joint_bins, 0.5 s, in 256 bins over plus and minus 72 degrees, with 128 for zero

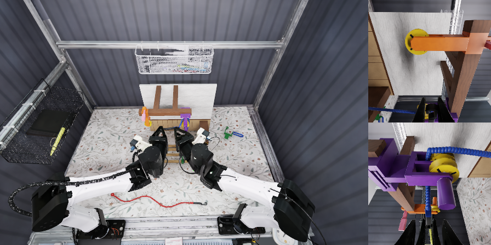R joints 51 71 40 32 22 90, 307 -31 301, 88 47 0, 0 1 -100, 32. L joints -60 84 50 35 -57 -89, 320 35 301, 100 -5 1, -1 0 100, 13. Camera -131 -53 891, 64 -2 -77, -2 -100 0

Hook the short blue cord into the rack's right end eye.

126 133 132 129 125 128 90 128 128 128 128 128 128 0
